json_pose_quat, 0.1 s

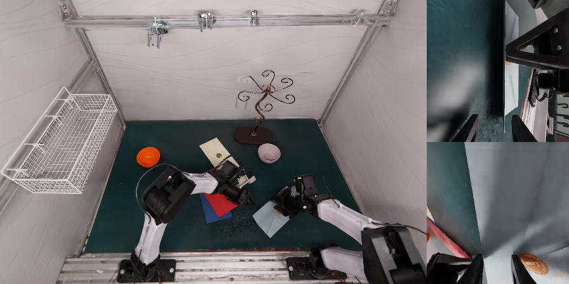R 237 -196 28, 35 46 -82, -65 -51 -56, 31. L 230 -95 36, -30 -79 -54, -49 -36 80, 34. Camera -122 63 883, 64 0 -77, -1 -100 -1
{"right": {"position": [0.237, -0.196, 0.028], "rotation": [0.295, -0.865, 0.400, -0.065], "gripper": 0.031}, "left": {"position": [0.230, -0.095, 0.036], "rotation": [0.480, 0.823, -0.302, -0.009], "gripper": 0.034}}

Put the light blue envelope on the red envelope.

{"right": {"position": [0.215, -0.205, 0.010], "rotation": [0.259, -0.873, 0.412, -0.036], "gripper": 0.029}, "left": {"position": [0.229, -0.095, 0.032], "rotation": [0.476, 0.827, -0.299, -0.012], "gripper": 0.036}}
